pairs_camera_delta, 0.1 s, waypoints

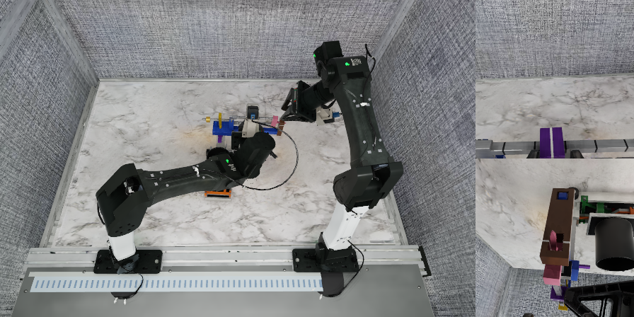R 137 -131 810, -55 25 80, -12 92 -37, 31. L 37 -109 838, 5 -75 66, 100 6 0, 20. Camera 923, 2 -48 -87

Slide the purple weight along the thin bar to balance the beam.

R: position x=+0 y=+0 z=+0 rotation rx=+0.3 ry=+0.7 rz=+0.2 grip=+1 | L: position x=-1 y=+0 z=+0 rotation rx=+0.0 ry=+0.3 rz=+0.2 grip=+11
